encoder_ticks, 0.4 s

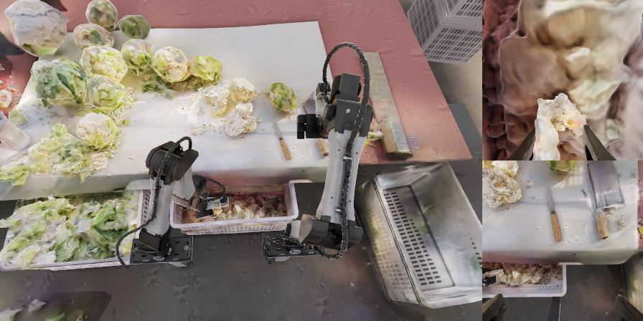R joints -14 77 99 -85 -7 -11, 272 -277 313, 47 1 -88, -1 -100 -2, 93. L joints -26 130 25 28 25 58, 179 65 -149, 0 -46 -89, -100 -5 3, 40. Camera -149 -40 945, 46 -2 -89, -4 -100 0
1891,2925,3171,1086,1967,1922,93,1751,3530,2331,2370,2327,2706,40

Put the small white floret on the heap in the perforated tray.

1891,2925,3171,1086,1967,1922,93,1754,3515,2327,2357,2326,2716,65
